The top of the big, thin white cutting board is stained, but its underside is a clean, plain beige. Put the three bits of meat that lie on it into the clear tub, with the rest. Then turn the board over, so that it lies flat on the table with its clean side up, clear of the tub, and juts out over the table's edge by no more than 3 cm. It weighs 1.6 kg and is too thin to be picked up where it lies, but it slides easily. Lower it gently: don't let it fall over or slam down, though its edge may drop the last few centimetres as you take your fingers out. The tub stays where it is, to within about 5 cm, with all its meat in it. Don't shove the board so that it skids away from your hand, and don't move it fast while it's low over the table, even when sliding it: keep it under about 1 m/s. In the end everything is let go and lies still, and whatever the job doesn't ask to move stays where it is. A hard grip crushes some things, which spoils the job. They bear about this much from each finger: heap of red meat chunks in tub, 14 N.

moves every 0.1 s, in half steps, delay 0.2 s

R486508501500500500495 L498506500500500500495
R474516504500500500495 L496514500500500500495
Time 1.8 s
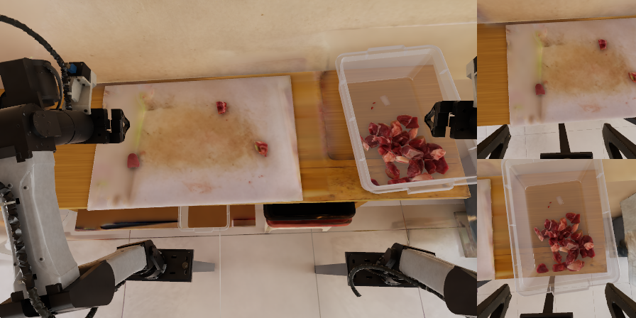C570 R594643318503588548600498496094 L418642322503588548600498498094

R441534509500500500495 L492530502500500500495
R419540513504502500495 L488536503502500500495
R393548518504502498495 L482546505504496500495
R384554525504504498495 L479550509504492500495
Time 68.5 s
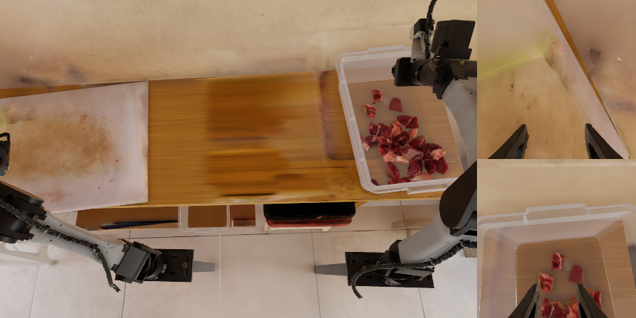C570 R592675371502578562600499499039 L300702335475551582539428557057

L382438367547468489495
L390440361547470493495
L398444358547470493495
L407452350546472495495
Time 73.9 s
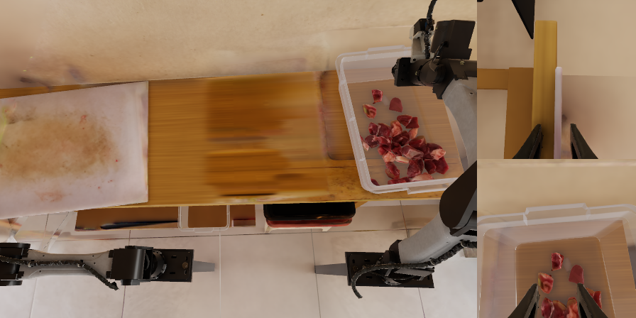C570 R592675371502578562600499499039 L269720289449501586496400499030

hold
hold
L500496500
L500496500
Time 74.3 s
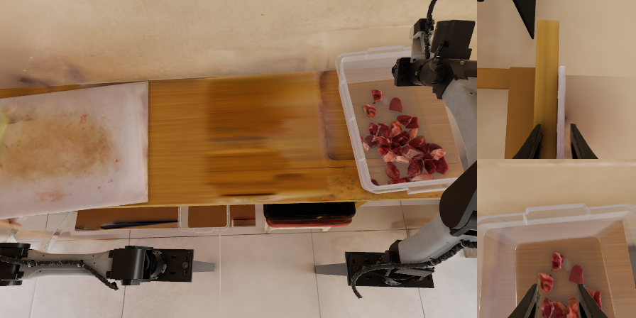C570 R592675371502578562600499499039 L269720289449502586496400499030

L500494508502502500495
L499492514502502500495
L499492514502500500495
L499492512500500500495
L501492512502502500495
L501490512
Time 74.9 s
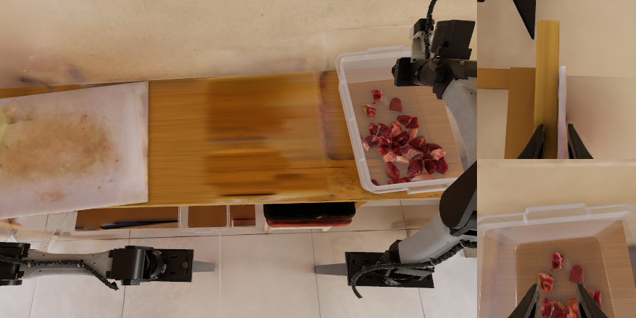C570 R592675371502578562600499499039 L268720289448502585495400499022

L501490512
L501490512
L501490510
L501490510
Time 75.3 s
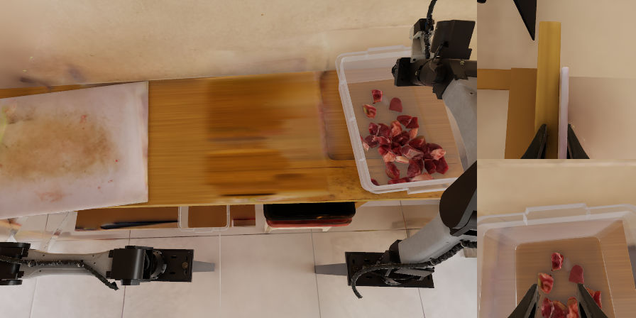C570 R592675371502578562600499499039 L268721289447502585495400499020

L501490510
L501490510
L501490510
L502490508
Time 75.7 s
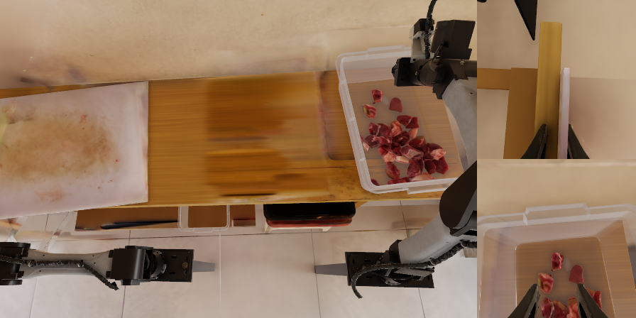C570 R592675371502578562600499499039 L268721289447502585494400498020

L502490508
L502490508500502504480
L502490508500502504480
L504494508498504502494
L504502508
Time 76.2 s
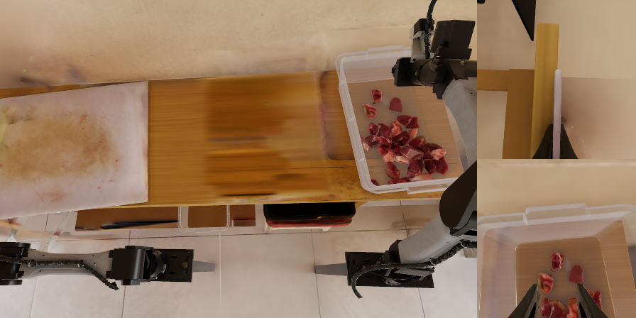C570 R592675371502578562600499499039 L268719289447500585498400499003

L504502508500504494500
L504502508500504494500
L504496508500502496498
L504488506502502498498
L502468506502502506498
L500448504501502512498
L500412502501502524498
L500376500502500536498
L506334494501498548498
L511292485502496562498
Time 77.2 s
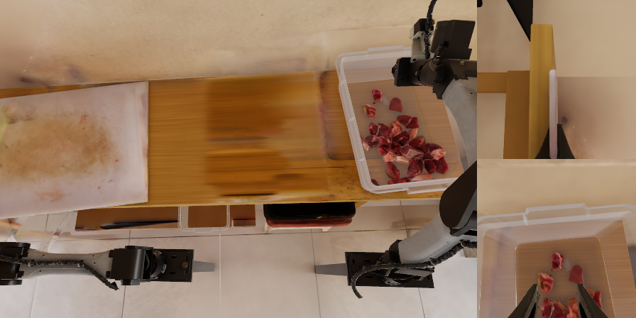C570 R592675371502578562600499499039 L268719289447501585499400500003

L515254481504496572498
L514218471505492580498
L507196456507486585498
L505182450509480589498
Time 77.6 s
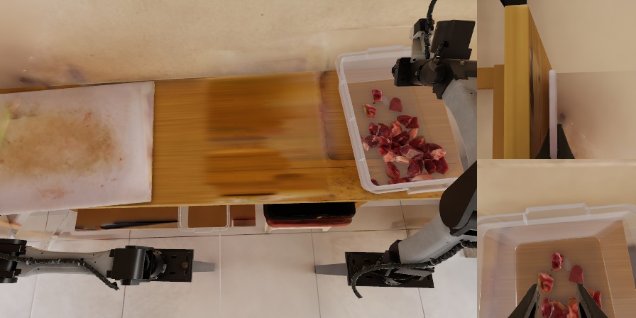C570 R592675371502578562600499499039 L271710292449498586505400501003

L499182446509478589498
L498188438511476587498
L498192432511476585498
L498186426511476585498
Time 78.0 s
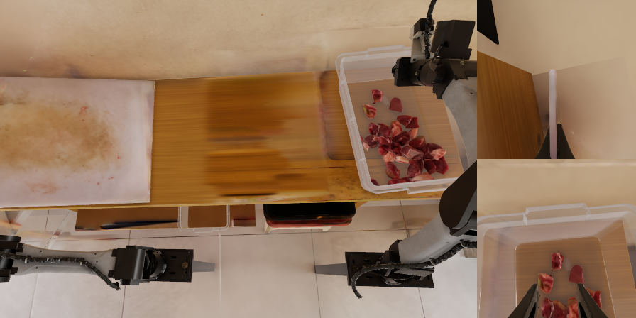C570 R592675371502578562600499499039 L272686295452489587522402500003

L501170420511476589498
L509152416513476591498
L521144413513476593498
L535146410513474591497
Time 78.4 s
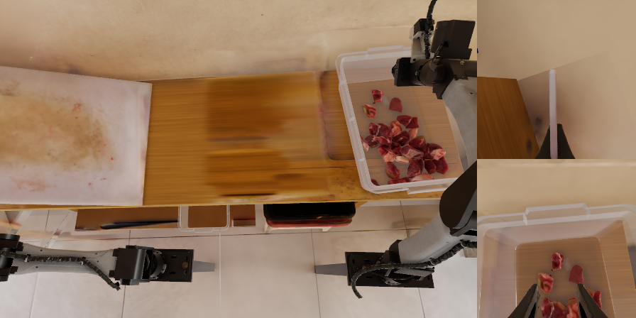C570 R592675371502578562600499499039 L270668297457483589534406499003

L557158409513474587497
L576172408513474583497
L603200418513476577498
L627224427512478571498
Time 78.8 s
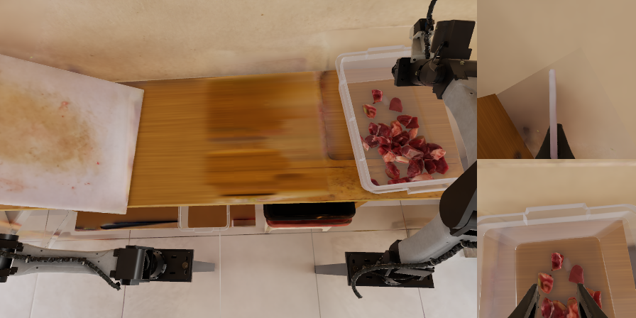C570 R592675371502578562600499499039 L273642297465476590552415497003

L645250447508482565498
L652274463505488558498
L651294481501494556498
L647314489497498550498
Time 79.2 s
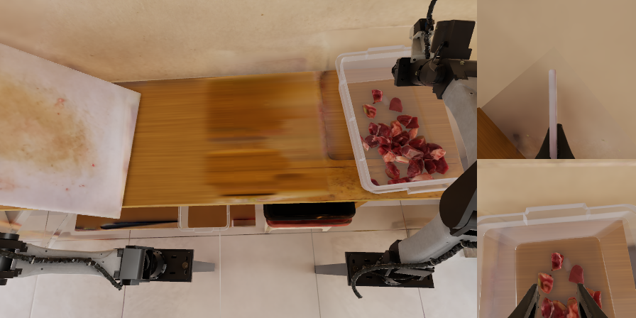C570 R592675371502578562600499499039 L288618296470472591567425499003

L641334492499496548498
L635352490501494544498
L619376481504492538498
L606396476506490536498
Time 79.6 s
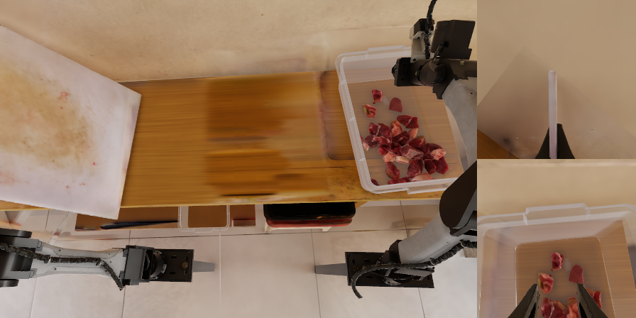C570 R592675371502578562600499499039 L307599299479471593578438499003

L582416471506490530498
L564430470508490527498
L544440471509490523498
L534448472509488519498
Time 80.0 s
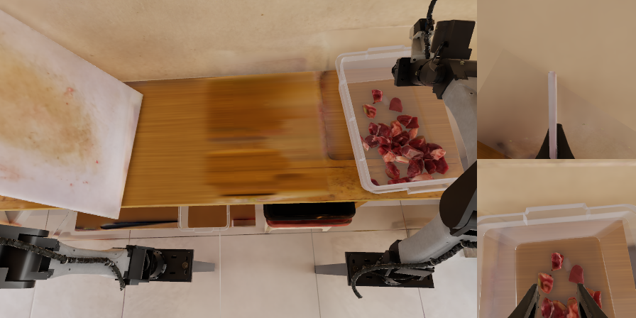C570 R592675371502578562600499499039 L318590300483471594584445498003

L530448472509488519498
L528448472509488519498
L528446472509488521498
L528444472509488521498
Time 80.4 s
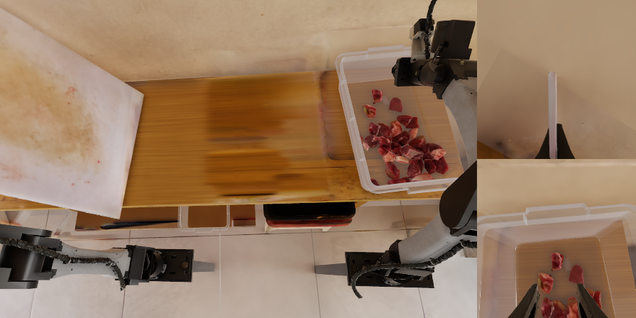C570 R592675371502578562600499499039 L319591300483471594584445498003

L526446471509488519498
L520452473511488517498
L509462477511490515498
L493474478512488509498
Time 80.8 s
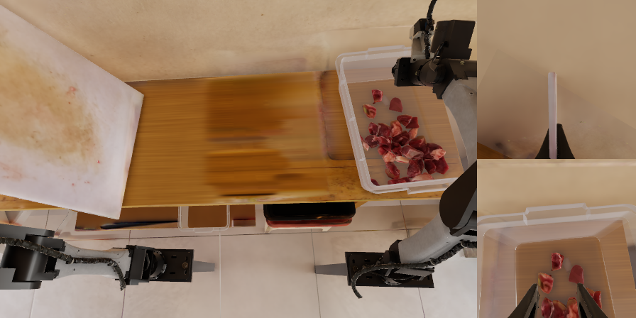C570 R592675371502578562600499499039 L324587300485471595586449498003

L481486479512488505498
L477488483512488505498
L479488487510490505498
L481488491510490505498
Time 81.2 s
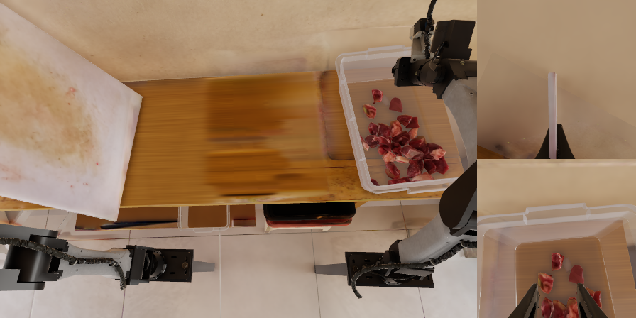C570 R592675371502578562600499499039 L325585298485471595587451498003

L482488493510492505498
L482488493510492505498
L482488493510492505498
L482488493510492505498
L484488493510492505498
L484486493510492505498
L488484495510492505498
L494482496510492507498
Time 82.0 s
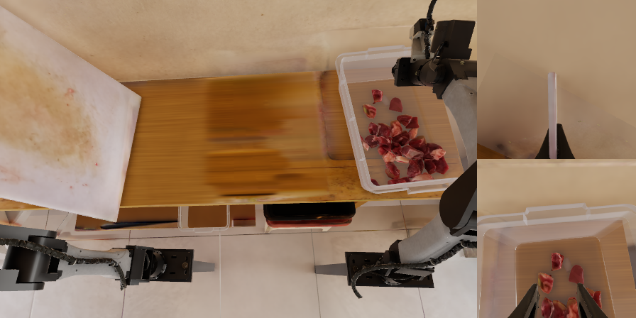C570 R592675371502578562600499499039 L324586298484471594586450499003

L498480496510494507498
L498480496508494506498
L498480496508494506498
L498482496508494506498
L496486496508494504498
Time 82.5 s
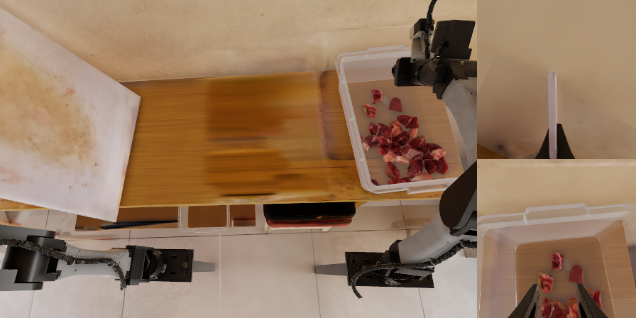C570 R592675371502578562600499499039 L324586298484470594587450499003

L496488496508494502498
L496488496508494502498
L512480495508494506498
L530474496508496508498
L564462498505496514498
L598452498503498520498
L640440500500502528498
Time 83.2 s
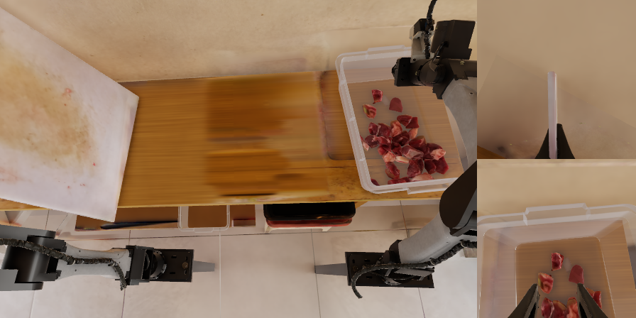C570 R592675371502578562600499499039 L324585297483469594587451499003

L664436506496504532498
L672440508496504534498
L668450510496504530498
L656466511494502526498
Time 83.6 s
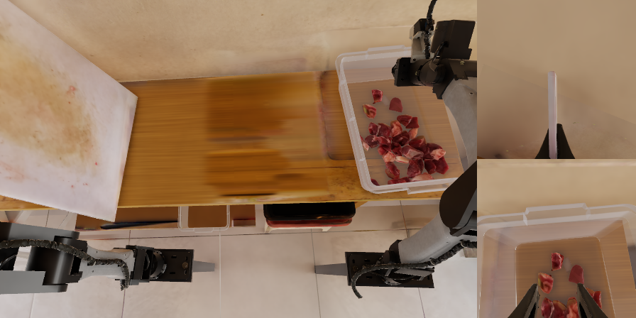C570 R592675371502578562600499499039 L345574297488466593594466500003

L640478510495502518498
L624492511497500510498
L610500511498498504498
L595510512500496496498
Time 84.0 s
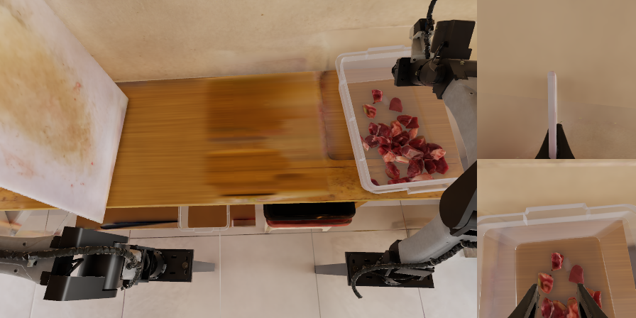C570 R592675371502578562600499499039 L377564299499466594600494499003

L583512511503494490498
L562518510505494484498
L542518508507492480498
L515520511508490474498
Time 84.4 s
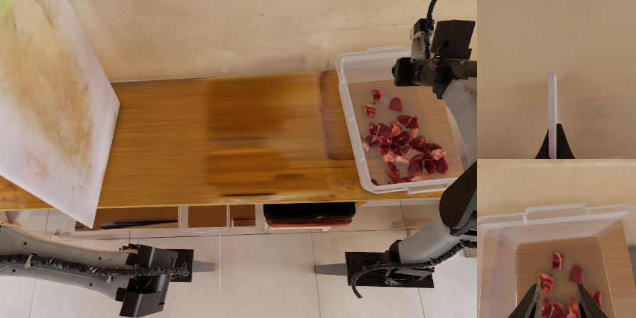C570 R592675371502578562600499499039 L404562299507467594599514497003

L493520514508488468498
L483520515506486466498
L485520517504486468498
L489522517500486472498
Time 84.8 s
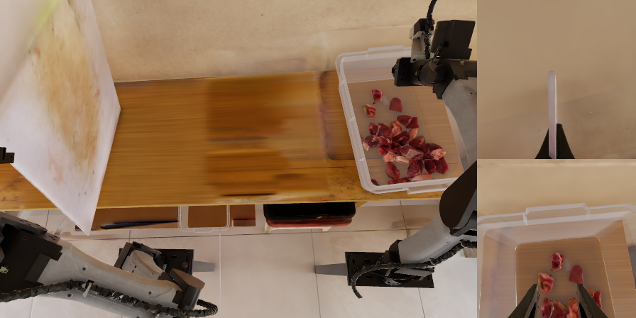C570 R592675371502578562600499499039 L420562298511463592597523497003

L499524518495490476498
L505526516491496481498
L513528519489502485498
L521528519489508489498
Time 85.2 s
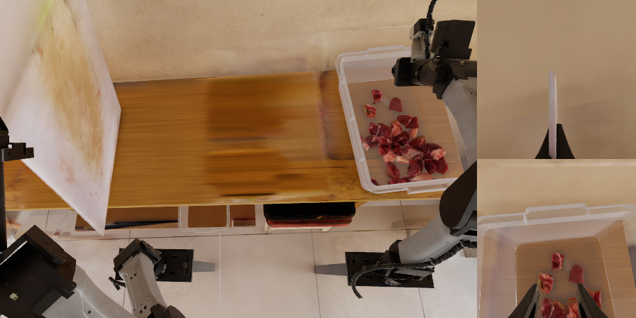C570 R592675371502578562600499499039 L421563298502458591598519507003

L529530520488510493498
L535530522486514495498
L537530524486516497498
L539530526488516497498
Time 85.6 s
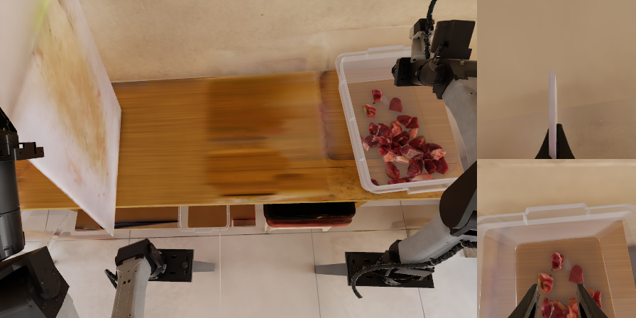C570 R592675371502578562600499499039 L423563297497458591598518511003

L543528527488518499498
L548530527490518501498
L556530529490522503498
L562530532492522506498
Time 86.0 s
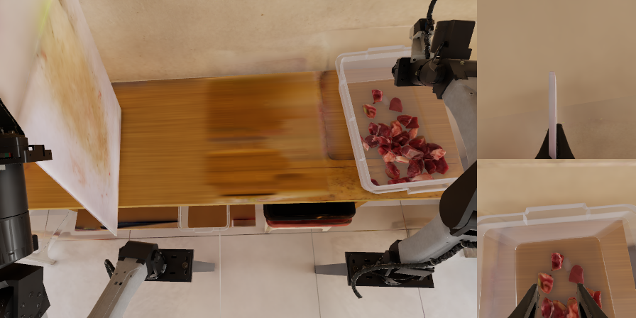C570 R592675371502578562600499499039 L425564297495460591598518513003

L572530534494522508498
L584532535493524510498
L594534536493524514498
L610538535495524518498
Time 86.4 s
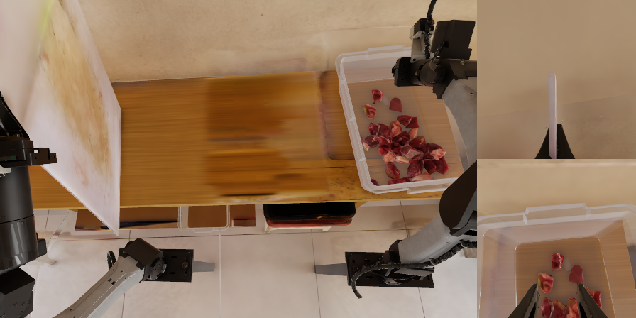C570 R592675371502578562600499499039 L426565296494461592597518514003

L626542534497526522498
L646548533496524526498
L666554532496524530498
L690564531496524534498
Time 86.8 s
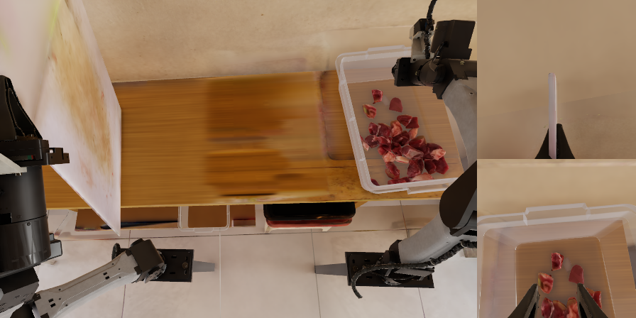C570 R592675371502578562600499499039 L431566297496462592597521513003

L707572530496522538498
L721584523496522540498
L719590517498520540498
L708592508500518536498
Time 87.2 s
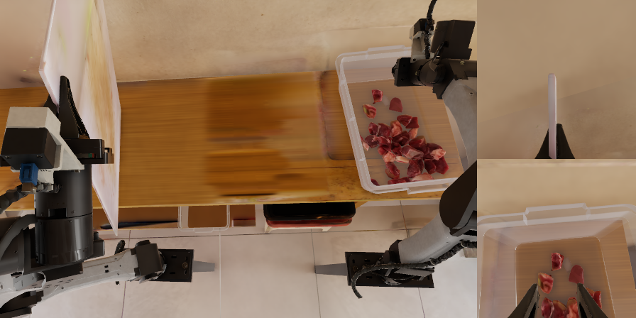C570 R592675371502578562600499499039 L450572300502468595593535510003

L694590503504518532498
L681588495510520531498
L669584490514524527498
L661586484518526527498
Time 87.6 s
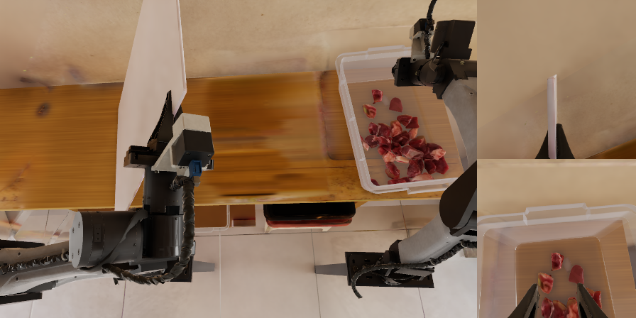C570 R592675371502578562600499499039 L476587302505478597584554508003

L660588477523528525498
L648580473527528522498
L636570470531528518498
L622560471531526514498
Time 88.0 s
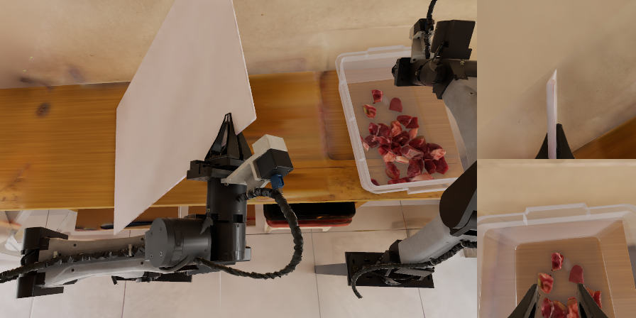C570 R592675371502578562600499499039 L494604301506483598574567507003

L614550471533526510498
L616558471531530512498
L622568471527532514498
L576574474529538514498
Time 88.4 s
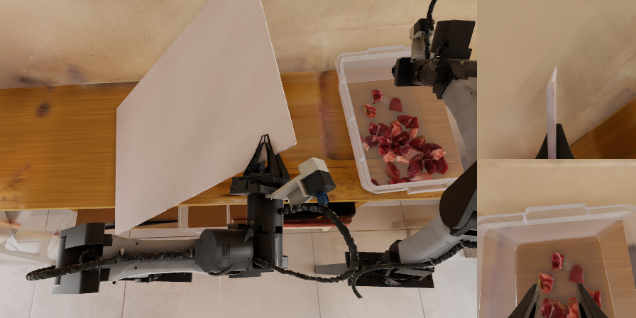C570 R592675371502578562600499499039 L506619299506487599566575506003

L529578478531542514498
L495584484529546514498
L485576487527548512498
L533548484529552510498
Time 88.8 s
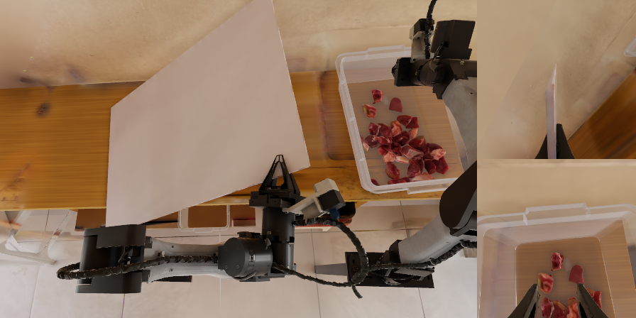C570 R593675371502578562600499499039 L507639298509491599553585503003

L587536481529558510498
L620522477530562508498
L630522476532564508498
L618502473530564504498
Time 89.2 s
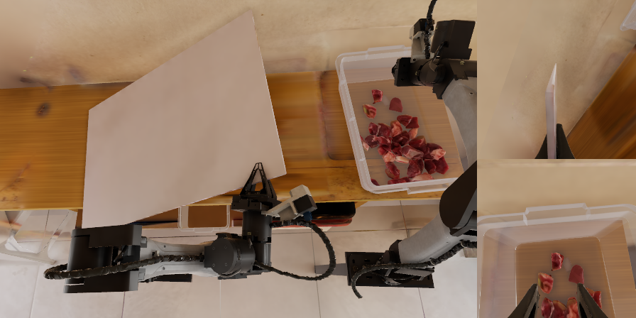C570 R592675371502578562600499499039 L501649299507493599546589503003

L608486472530566500498
L602474472530566498498
L600472472530566498498
L600472472530566498498
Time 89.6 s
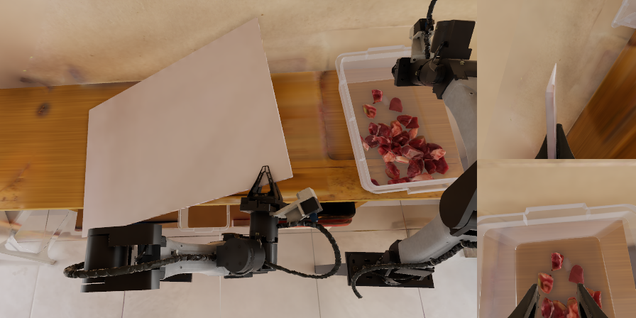C570 R593675371502578562600499499039 L504653299507493600543590503003

L600472472530566498498
L600472472530566498498
L600472472530566498498
L598470470530564498498
L596468470530564498498
L594466470530564496498
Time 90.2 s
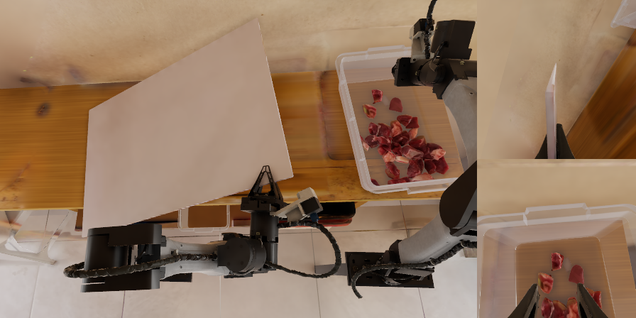C570 R593675371502578562600499499039 L504654300508493599543590503003

L590460469530562496498
L586454471528558494498
L584452471526556494498
L580452471526554494498
